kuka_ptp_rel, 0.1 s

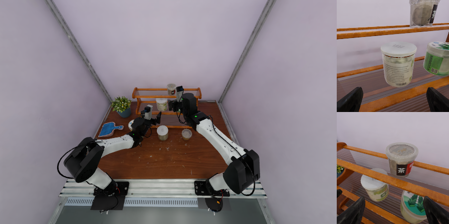R joints 28 88 78 -6 3 3, 449 -93 312, 89 37 -27, 38 -92 -3, 90. L joints -35 96 48 48 -13 0, 430 50 218, 93 -37 -2, -37 -93 0, 89. Camera -51 -62 780, 64 2 -77, 0 -100 -2

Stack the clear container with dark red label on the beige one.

R: PTP_REL {A1 -0.25, A2 0.61, A3 1.06, A4 -0.91, A5 0.02, A6 -0.09}
R: GRIP(90.6)
L: PTP_REL {A1 0.08, A2 0.61, A3 0.47, A4 0.03, A5 0.39, A6 -0.09}
L: GRIP(90.6)
